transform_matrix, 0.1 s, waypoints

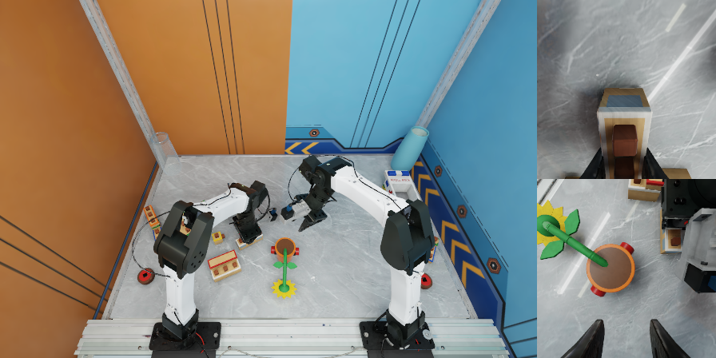R 295 -33 139, -21 43 -88, 86 51 4, 41. L 302 138 32, -4 2 -100, -87 -48 2, 31. Camera -135 58 871, 65 1 -76, 0 -100 -1
right matrix: -0.465 0.860 -0.211 0.295 0.744 0.509 0.433 -0.033 0.480 0.045 -0.876 0.139; gripper: 0.041
left matrix: 0.483 -0.875 -0.035 0.302 -0.875 -0.484 0.017 0.138 -0.032 0.022 -0.999 0.032; gripper: 0.031

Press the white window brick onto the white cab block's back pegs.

right matrix: -0.467 0.859 -0.209 0.295 0.743 0.510 0.434 -0.033 0.479 0.047 -0.876 0.139
left matrix: 0.489 -0.872 -0.023 0.302 -0.872 -0.489 0.009 0.138 -0.019 0.015 -1.000 0.047; gripper: 0.000
